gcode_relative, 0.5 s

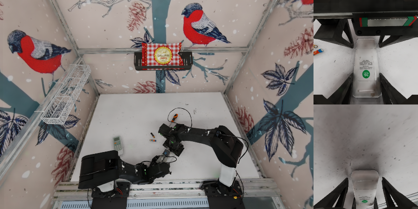R 210 -48 19, -1 0 -100, -63 -78 0, 71. L 146 4 17, 59 -48 -65, -63 -77 -1, 54. Camera -117 55 875, 64 -1 -77, -1 -100 0

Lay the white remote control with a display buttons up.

T1 G91 G1 X0.0 Y-4.7 Z71.2 A6.8 B-6.7 C0.7 S90.4
T2 G91 G1 X0.7 Y1.1 Z40.1 A-7.6 B5.0 C0.9 S39.8
